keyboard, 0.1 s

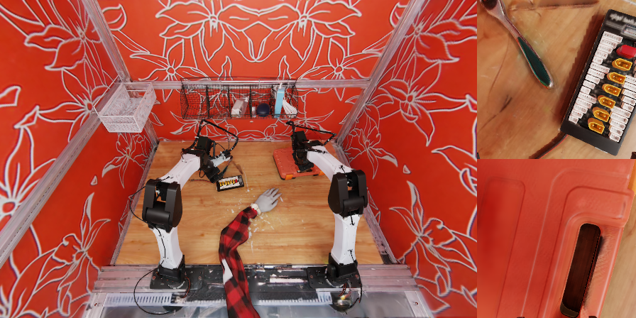R 330 784 620, 30 88 38, 37 26 -89, 40. L -117 777 570, 25 90 36, 57 16 -81, 93. Camera 882, 0 77 64, 100 0 0

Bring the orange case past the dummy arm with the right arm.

R> a2 w5 e1 j1 x7 L> d10 w5 k3 e4 j1
